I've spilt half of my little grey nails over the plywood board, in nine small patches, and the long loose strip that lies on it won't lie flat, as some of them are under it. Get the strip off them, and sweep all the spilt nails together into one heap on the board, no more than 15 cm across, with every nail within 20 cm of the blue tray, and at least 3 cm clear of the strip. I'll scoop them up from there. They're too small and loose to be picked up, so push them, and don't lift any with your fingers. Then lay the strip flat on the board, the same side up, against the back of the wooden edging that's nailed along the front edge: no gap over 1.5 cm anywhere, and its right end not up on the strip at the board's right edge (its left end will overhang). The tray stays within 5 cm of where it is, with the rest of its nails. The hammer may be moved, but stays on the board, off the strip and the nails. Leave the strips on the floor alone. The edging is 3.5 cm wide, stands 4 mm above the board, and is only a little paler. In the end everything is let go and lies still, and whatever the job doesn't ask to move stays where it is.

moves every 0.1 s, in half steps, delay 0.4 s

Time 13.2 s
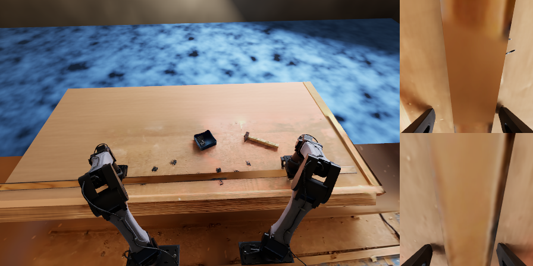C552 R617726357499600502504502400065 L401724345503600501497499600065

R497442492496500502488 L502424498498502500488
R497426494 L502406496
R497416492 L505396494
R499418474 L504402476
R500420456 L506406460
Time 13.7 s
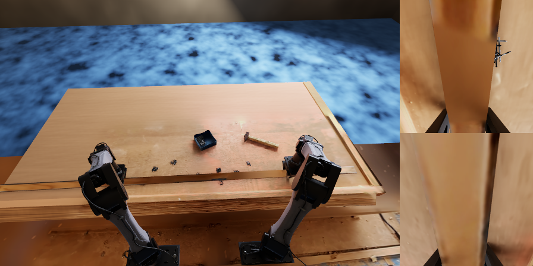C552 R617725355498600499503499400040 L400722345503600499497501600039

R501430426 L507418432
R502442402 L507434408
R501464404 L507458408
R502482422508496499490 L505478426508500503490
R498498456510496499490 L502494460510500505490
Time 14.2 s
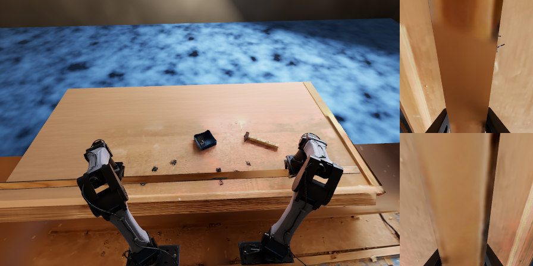C552 R617719350498600497503497400040 L401715341504600497497503600039

R498504478512496499490 L502502480512500505490
R498506498512496499490 L501502494514500505490
R495506506514496499490 L498502502514500505490
R495504510514496499490 L497498506514500505490
R495506512512496501490 L497498510514500505490
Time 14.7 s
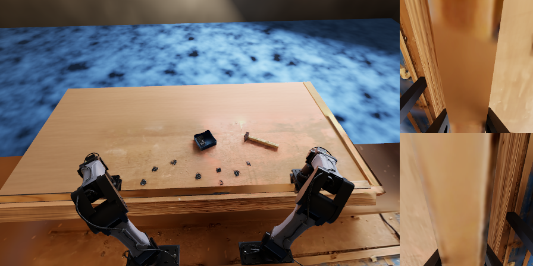C552 R618721333498600494502494400040 L402718326505600494498506600039

R495498514512496501490 L499492512512500505490
R493498513510496501490 L501492510510500503490
R493498513510496501490 L501492510508500503490
R493498513510496503490 L501492510508500501490
R493498513510496503490 L501492510508500501490
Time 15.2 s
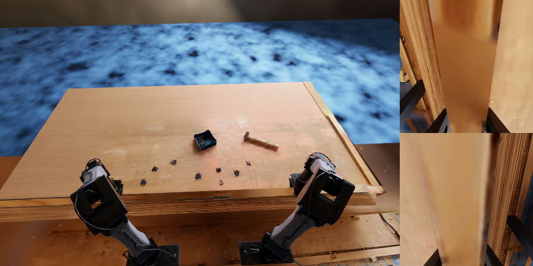C552 R618725331498600495502495400040 L402723323505600495498505600039

R493498513510496503490 L501492510508500501490
R493498513510496503490 L501492510508500501490
R493498513508496501490 L501492510508500501490
R493498513508496501490 L501492510508500501490
R493498513510496503490 L501492510508500501490
R495498512510496503490 L501492510508500501490
R493498511510496503490 L501492510508500501490
R493498513510496503490 L501492510508500501490
R497492506508496501527 L501492510508500501490
R502486498508496503528 L501492510508500501490
R499454506510496503519 L501488510508500503490
R492426517510496503500 L501488508506500501490
R477392546512490501500 L501488506
R467362571514484499500 L499488506
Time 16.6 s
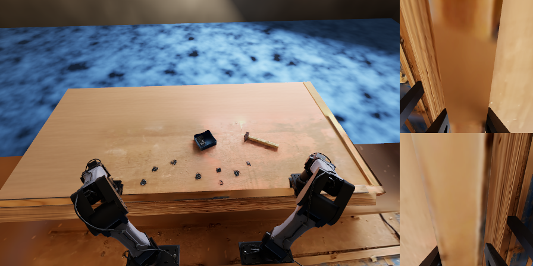C552 R618725329498600495501495400065 L402724323504600496498504600039

R446360597518466498500 L499488506
R426370603520452498500 L499490506
R417394607524432496500 L499490508
R417410608529414495500 L499490508
R418428619535394491500 L499490508
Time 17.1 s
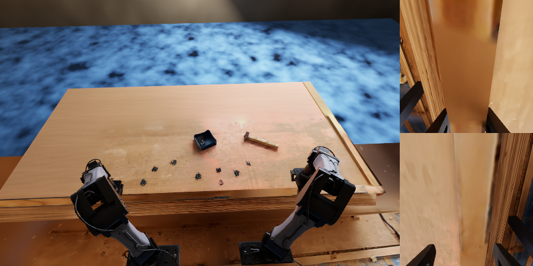C552 R619714340502600500508500400066 L402724323504600496498504600039

R421438629539380490500 L497490508
R422452645548366487500 L497492508
R424460659554356483500 L497492508
R424470665558348484500 L497492508
R421470671564344482500 L498494504
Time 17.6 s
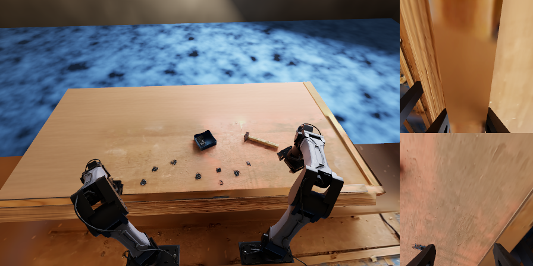C552 R605702361503599515555511417066 L402724323504600497497503600039

R421476669568342482496 L498500496
R420480663568342482500 L497504492494500503490
R421488649568348484500 L497504494494500503490
R423494633566354486500 L497504492494500503490
R430500604559368490500 L495504491
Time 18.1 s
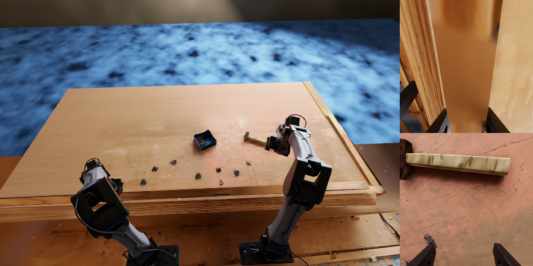C552 R595705384490594533597517481065 L402722326504600502497498600039

R436504580553378493500 L495504491
R441504549543400496500 L497504494
R445504529536416500500 L499504494
R453498509524442504500 L500504496
R461490508517460508500 L500502496
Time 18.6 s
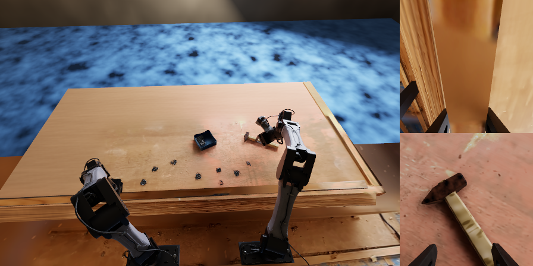C552 R587714410467585541580501561062 L402722325504600501497499600039

R469484505513474509500 L500502496
R474484503513480511500 L500502496
R476502504509484511500 L500502498
R476520502509488513500
R474520501507488513500
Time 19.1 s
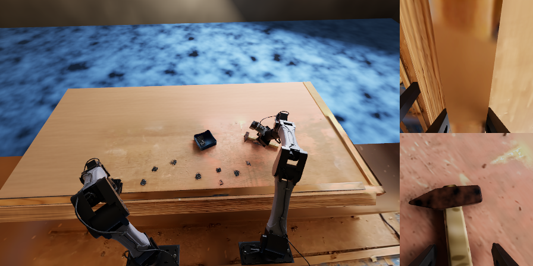C552 R584723415457582537552489585062 L401722325503600500497500600039

R476520500505490511500
R476518500502490504500
R478520498500490502500
R478520498500492502500
R478520498500492502500
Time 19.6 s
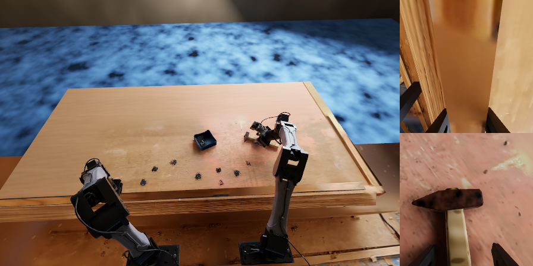C552 R583723416452579539550488586062 L401722324503600500497501600039

R480520498500492502500
R482520496498492500500
R482520496498494500500
R482520496498494502500
R482520496496494502500
